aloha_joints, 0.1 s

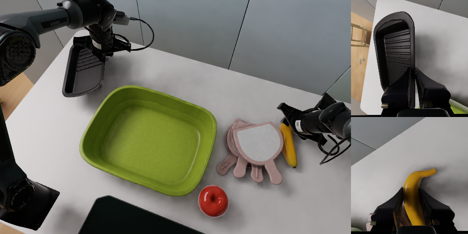R joints 0 125 -72 24 20 -1, 470 -275 23, 41 18 -89, -28 -91 -31, 35. L joints -3 122 -93 26 62 -42, 450 351 103, 7 27 -96, 40 -89 -23, 9. Camera 24 -58 700, 44 17 -88, 35 -94 0
[-0.057, 2.137, -1.616, 0.446, 1.075, -0.728, 0.09, 0.008, 2.183, -1.263, 0.420, 0.343, -0.019, 0.35]

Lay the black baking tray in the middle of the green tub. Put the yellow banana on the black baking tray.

[-0.064, 2.140, -1.621, 0.449, 1.081, -0.729, 0.00, 0.008, 2.183, -1.263, 0.420, 0.343, -0.019, 0.26]
